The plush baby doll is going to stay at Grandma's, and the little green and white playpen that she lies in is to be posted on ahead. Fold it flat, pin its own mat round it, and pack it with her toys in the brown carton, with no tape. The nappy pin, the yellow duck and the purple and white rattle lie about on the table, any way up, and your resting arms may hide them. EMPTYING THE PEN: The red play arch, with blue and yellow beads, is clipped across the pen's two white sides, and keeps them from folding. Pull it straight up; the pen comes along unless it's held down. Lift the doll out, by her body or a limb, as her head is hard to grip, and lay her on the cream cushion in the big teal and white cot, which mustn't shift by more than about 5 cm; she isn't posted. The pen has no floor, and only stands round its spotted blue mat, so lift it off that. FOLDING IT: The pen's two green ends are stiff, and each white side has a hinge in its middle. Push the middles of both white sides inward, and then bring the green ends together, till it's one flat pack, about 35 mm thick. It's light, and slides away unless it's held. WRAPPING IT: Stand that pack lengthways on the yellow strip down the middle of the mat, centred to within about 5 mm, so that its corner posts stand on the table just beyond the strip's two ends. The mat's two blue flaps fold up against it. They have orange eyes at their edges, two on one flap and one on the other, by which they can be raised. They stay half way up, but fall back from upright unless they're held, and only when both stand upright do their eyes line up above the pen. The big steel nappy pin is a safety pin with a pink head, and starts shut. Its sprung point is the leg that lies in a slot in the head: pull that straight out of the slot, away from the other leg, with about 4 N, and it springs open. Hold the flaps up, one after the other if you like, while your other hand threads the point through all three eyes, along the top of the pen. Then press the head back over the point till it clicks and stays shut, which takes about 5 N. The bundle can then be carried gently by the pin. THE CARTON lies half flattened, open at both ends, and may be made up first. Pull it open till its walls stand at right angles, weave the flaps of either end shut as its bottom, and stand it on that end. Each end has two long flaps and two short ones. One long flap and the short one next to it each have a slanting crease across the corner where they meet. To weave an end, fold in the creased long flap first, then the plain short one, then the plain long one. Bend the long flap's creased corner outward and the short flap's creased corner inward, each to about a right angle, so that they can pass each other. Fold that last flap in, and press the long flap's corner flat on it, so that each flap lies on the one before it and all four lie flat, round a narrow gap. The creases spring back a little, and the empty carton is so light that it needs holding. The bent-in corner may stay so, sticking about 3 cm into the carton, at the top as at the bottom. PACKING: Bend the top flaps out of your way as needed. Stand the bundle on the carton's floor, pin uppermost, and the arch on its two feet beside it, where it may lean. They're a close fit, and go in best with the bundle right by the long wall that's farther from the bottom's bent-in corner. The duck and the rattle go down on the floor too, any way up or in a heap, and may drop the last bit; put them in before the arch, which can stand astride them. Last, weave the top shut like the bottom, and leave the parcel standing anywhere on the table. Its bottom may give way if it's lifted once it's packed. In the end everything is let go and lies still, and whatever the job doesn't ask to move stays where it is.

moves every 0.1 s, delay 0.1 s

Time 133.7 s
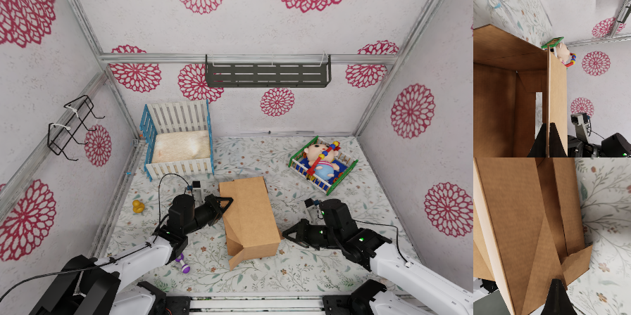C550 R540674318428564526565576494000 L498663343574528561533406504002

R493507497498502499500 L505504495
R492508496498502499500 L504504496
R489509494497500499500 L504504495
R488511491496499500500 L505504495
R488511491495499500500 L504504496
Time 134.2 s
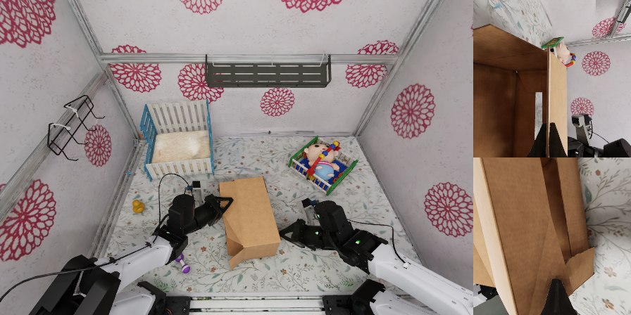C550 R538674319430564530566575494000 L498663343574528561533406504002

R491509492496499500500 L504504496
R492509492496499500500 L505504495
R490508491497498501500 L505504496
R489507491497498501500 L504504496
R489505490497497502500 L504504495
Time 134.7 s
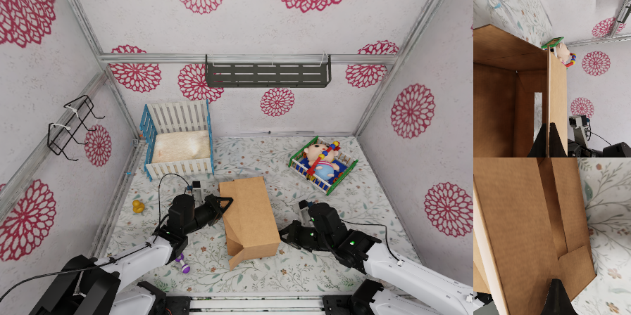C550 R536676319432567531568573492000 L498663343574528561533406504002

R490503490497496503500 L504505495
R490502490497495504500 L505504496
R490502490497494504500 L505504496
R490502490497494504500 L505505495
R490502490497494504500 L504505495
R490501490498494504500 L504505495
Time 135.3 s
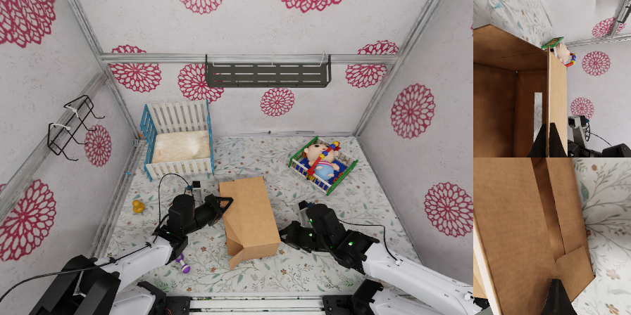C550 R536677319433568532569572490000 L498663343574528561533406504002

R490501489498494504500 L504505495
R490501490498494504500 L504505495
R490501490498494504500 L504505495
R490501490498494504500 L504505495
R490501490498494504500 L504505495
R501492495502491499500 L505505495
R511483501506487494500 L504505495
R521475506509484489500 L505504495497501510498
R530470510512484485500 L505504495496501518498
R535476507512484481500 L505503496495501524498
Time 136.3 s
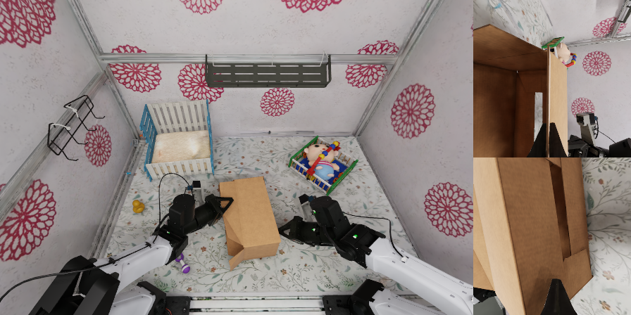C550 R538671322433568531572570501000 L498663343573531561535407505002

R539483503510483478500 L502505497494501528498
R540486502509483477500 L500505496494500529498
R540486503509483477500 L498506495493500529498
R538487503509483477500 L497505495493499529498
R539487503509484477500 L497504496493499529498
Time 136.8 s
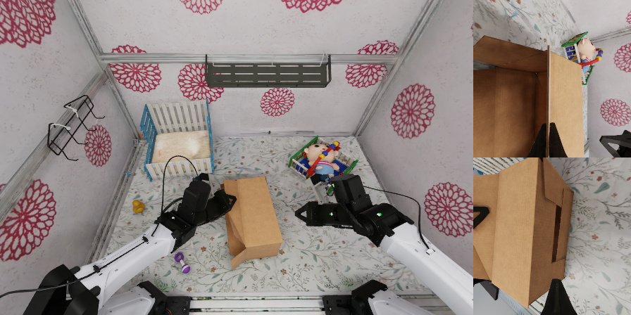C550 R551657330443574536582551525000 L500662344560554559563423508002

R539486504509484477500 L507491499494500526498
R540485505509485477500 L516478502494500523498
R539485506509485477500 L524472503495504521498
R539485506509485477500 L528467505497508520498
R538484506509485477500 L527467506500513518498
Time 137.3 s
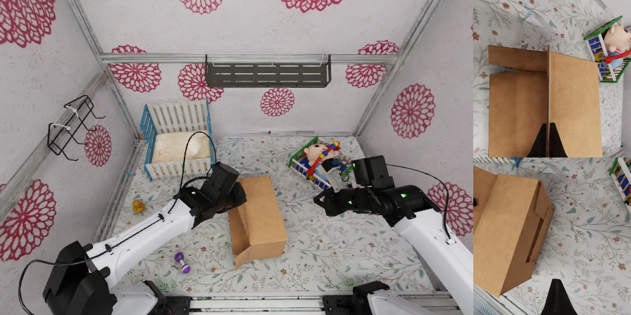C550 R564647336455579543586524545000 L506658345540576551585448511002

R538483507509485477500 L526468507502516516498
R527492502504489483500 L525471505504520514498
R516500496500492489500 L527473502505522512498
R508508492496495493500 L528474500506524510498
R505509492495497496500 L530475498506525509498
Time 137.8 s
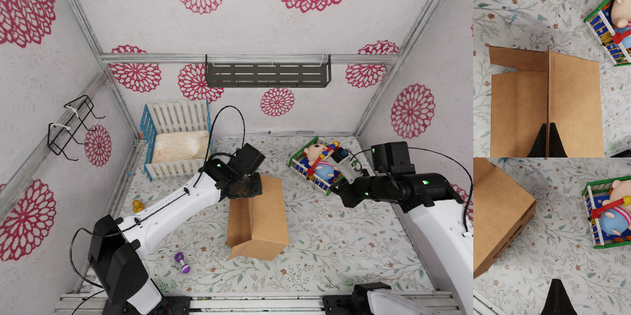C550 R573640340465580548582501558000 L515653348530586541595470494002

R505507494496499497500 L529476496507526508498
R505506495496500498500 L530478493507527507498
R505506495496501498500 L529480489507527506498
R505506495496501499500 L529481487508527505498
R504506495496501499500 L528482485508527504498
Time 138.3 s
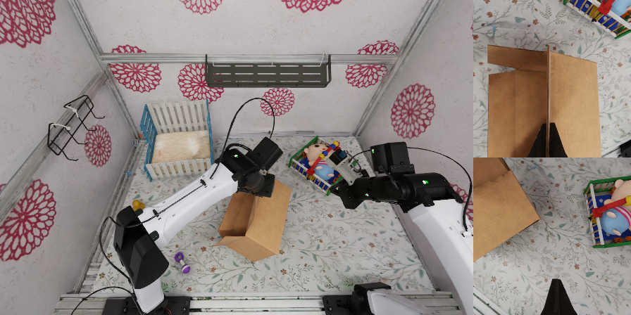C550 R574640340465581547580500560000 L523650346527589536592487464002

R504506495496501499500 L527483484508527504498
R504506495496501499500 L525485482508527504498
R504506495496501499500 L523486480509527503498
R504506495496501499500 L521487478510527503498
R504506495496501499500 L519487477510526502498
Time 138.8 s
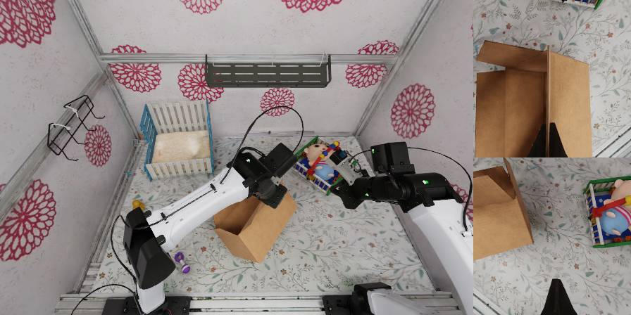C550 R574640340465581547580500560000 L529649339528591532576500435002

R504506495496501499500 L515487475511526502498
R503505495496501499500 L511486474512525501498
R502504496497501499500 L507485474513525500498
R502503498 L506483476515524498498
R501502499 L507479478517524495498
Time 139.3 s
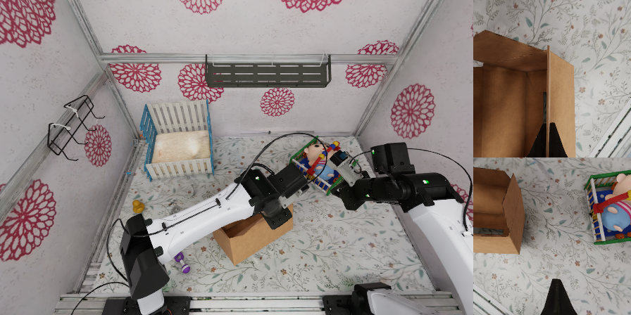C550 R574641339466582545581501559000 L531655325526593526548510413002

L510476479519523492498
L512474479521523490498
L514473478522523488498
L514475478523523486498
L514476478524522484498
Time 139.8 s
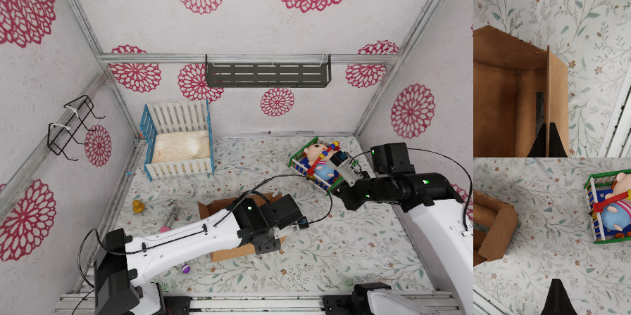C550 R575641339466583545581501559000 L526660311526593527517524404002

L516480479526518483498
L519483479528515482498
L525477489524509481498
L527483491522504482498
L529488491519501483498
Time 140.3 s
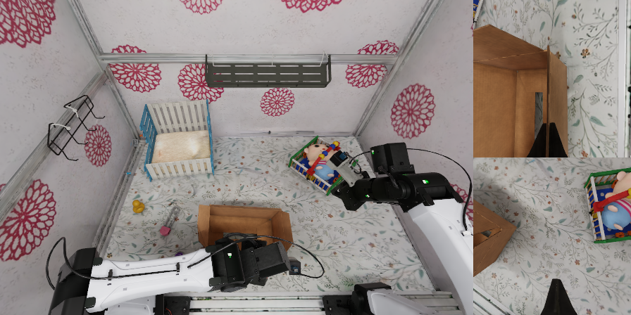C550 R575642339466583545581501559000 L521665299534584542493547412002

L527492488519500484498
L523491491513499485498
L520493493510498486498
L519494493507497487498
L518496492507498488498
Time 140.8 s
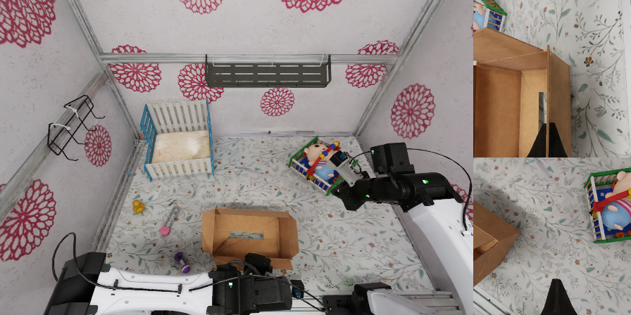C550 R575642339466583545581501559000 L524668295540572557492564424002

L516496492506498489498
L515497493504498489498
L514497493503498490498
L514498493503499491498
L513499492503499491498
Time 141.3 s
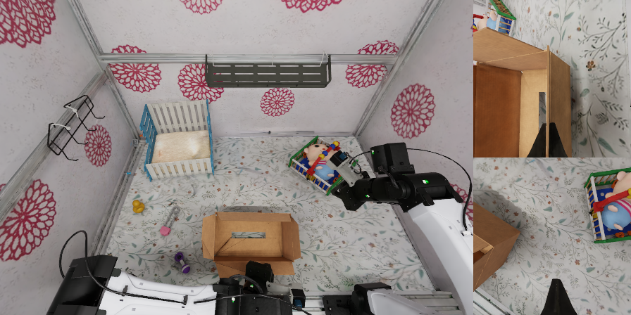C550 R575642339466583545581501559000 L526669293541565564494572431002

L512498493501499492498
L511496495499499492498
L511494497498499492498
L511493498497499492498
L511492497497499492498
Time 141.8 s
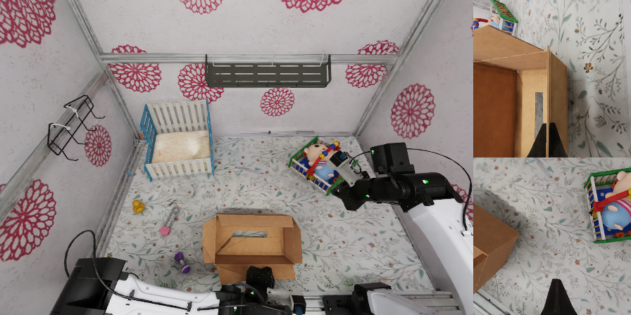C550 R575642339466583545581501559000 L526671291542562566494575434002

L511492497497499492498
L511492497497499492498
L511492497497499492498
L511492497497499492498
L511492497497499492498
L511492497498499493498
L510492498498500493498
L510492498498500494498
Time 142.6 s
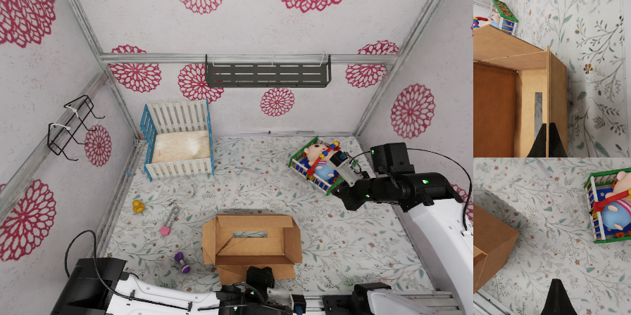C550 R575642339466583545581501559000 L526671291542562566496574433002

L509492498499500494498
L509492498499500494498
L509492498499501494498
L509492498499501494498
L509492498499501494498
L509491498499501495498
L508491498499501495498
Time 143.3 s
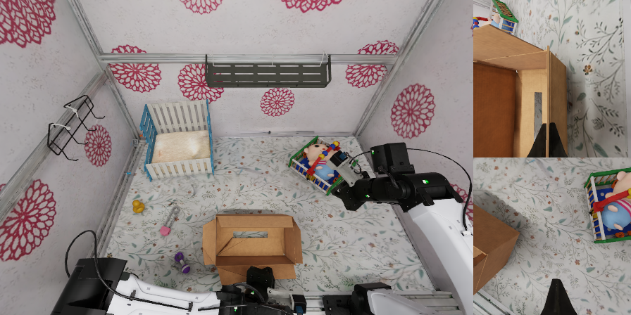C550 R575642339466583545581501559000 L527671291543562566496574433002

L508492499499500495498
L508491499499500495498
L507492499499500495498
L507492499499500495498
L507492499499500495498
L507492499499500495498
L507492499499500495498
L507492499500500496498
L505492500500500496498
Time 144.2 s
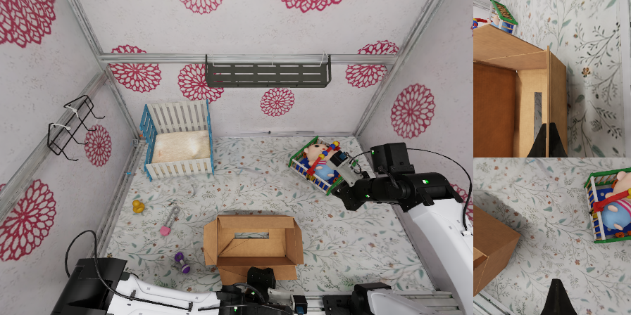C550 R575642339466583545581501559000 L527671290544562565497573432002

L504492501501500497498
L504492501501499497498
L503492501
L503492502
R487500493 L503491502498499497498
R473500486 L503489502494499497498
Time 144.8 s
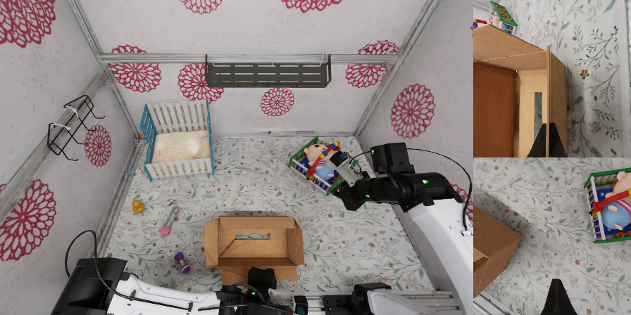C550 R575642339467583545581501559000 L528671290545562564497573431002

R472500485 L503489502493499497498
R471496484 L502488501490500497498
R472494486503505501500 L500488500489500497498
R474495489503505501500 L500489499490500498498
R473495489503505501500 L500489499490501498498
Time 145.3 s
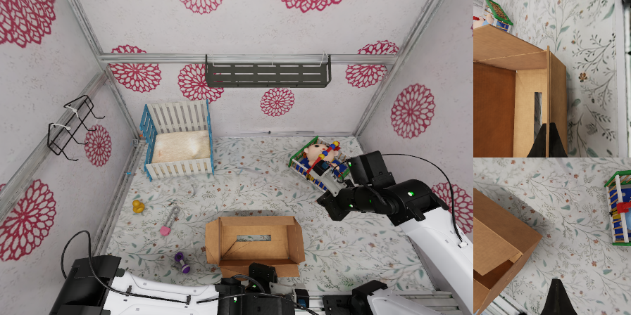C550 R563643332466584541578501563000 L529670291545567559500566425002

R472495489503506501500 L500489499489501498498
R475495491503506501500 L499489499490500498498
R473495490503506502500 L499490498489501498498
R472495491503507501500 L499491497489501498498
R474495493503506501500 L499491498490501499498
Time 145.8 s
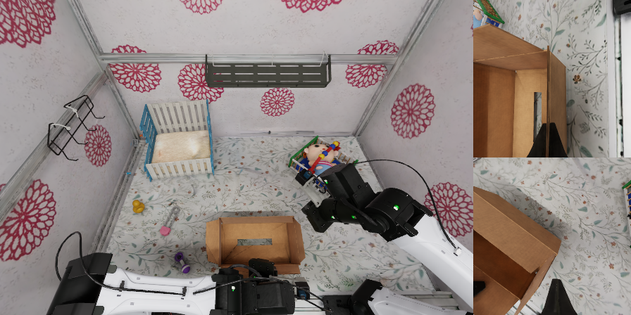C550 R549643323466585540577501564000 L529669292547573549501555417002

R472495493503507502500 L499492498489501499498
R473491495504507503500 L499492497489501499498
R472488495505506503500 L498493497490501499498
R480486500505506504500 L498493496493501499498
R483487502505506504500 L498494496493501499498
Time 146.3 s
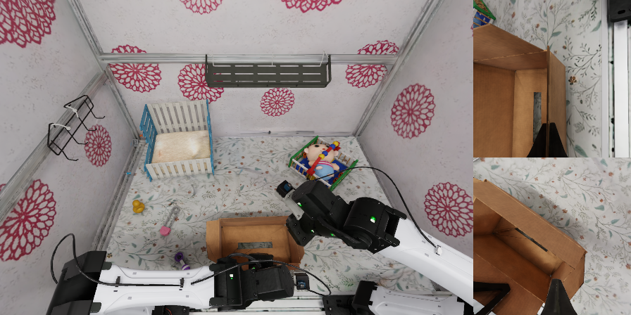C550 R538645317468586539577500563000 L529668292547578541503545411002

R485487502505506504500 L498494496494501499498
R483487500505504504500 L498494497494501499498
R484488501504504504500 L498494497494501499498
R487488503504504504500 L498494497495501499498
R488488503504503503500 L498494498495500499498
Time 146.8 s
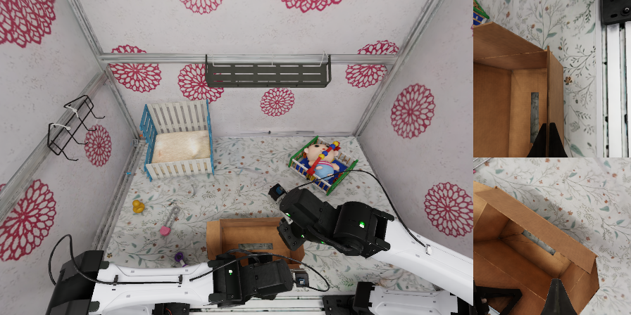C550 R533645314469586541579500561000 L529668292548580536502540409002

R488488502504502503500 L498494498495500499498
R488488502504502503500 L498494498495500499498
R489488502504502503500 L498494498496500499498
R492488503504502503500 L498494498497500499498
R494489504504502503500 L498494498
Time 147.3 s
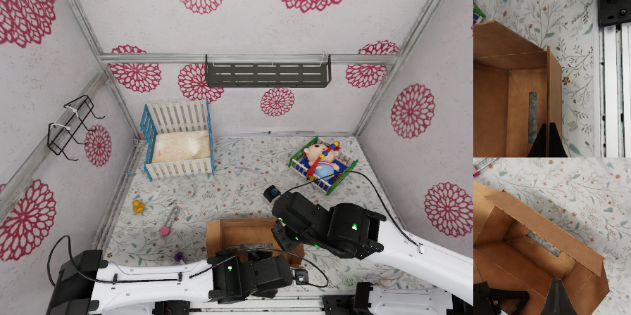C550 R530645313469586541579500561000 L529668292548581534502537407002

R496489505504502503500 L498494498
R496489505504502503500 L498494498
R496489504504502503500 L498494498
R496489504504502503500 L498494498
R496489504504501503500 L498494499
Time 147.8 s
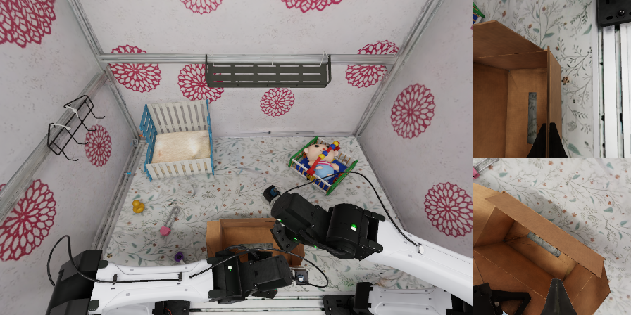C550 R530645313469585542580500560000 L529668292548581533502537407002

R496489505504501503500 L498494499
R496489505504501503500 L499494501
R496489505504501503500 L500494502
R496489505504501503500 L500494502
R496489505504501503500 L500494502
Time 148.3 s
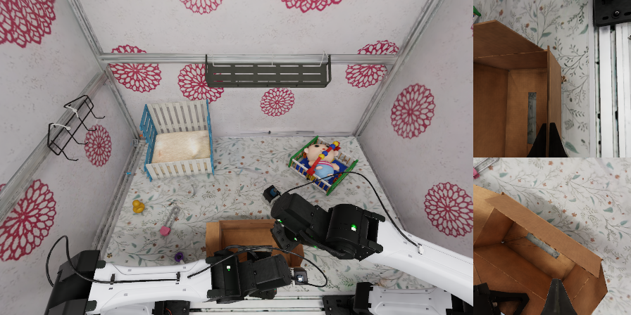C550 R529645313469585542580500560000 L529668291548582531502534406002

R496490504503501503500 L500495502
R497493503503501502500 L500495502
R499496501 L500494502
L500494502
L500494502
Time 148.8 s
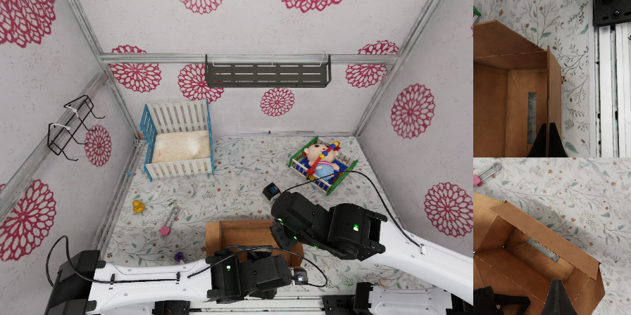C550 R529643314468583545581499559000 L529668291548582531502534406002

L500495502
L500495502
L501495502
L501495502
L501495502
L501495502
L501495502
L501495502
L501495502
